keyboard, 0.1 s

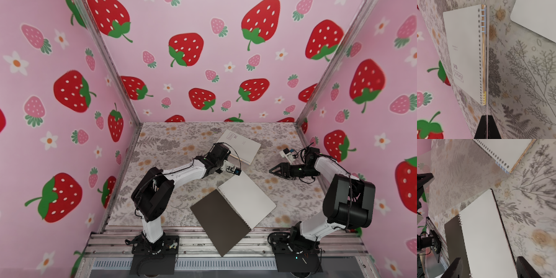R 327 770 409, -75 61 24, 65 74 16, 56. L 77 768 485, 38 71 59, -38 70 -60, 2. Camera 887, -1 77 63, 100 1 0

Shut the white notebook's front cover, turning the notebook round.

L> a7 r8 s2 k2 q3 j1 x2
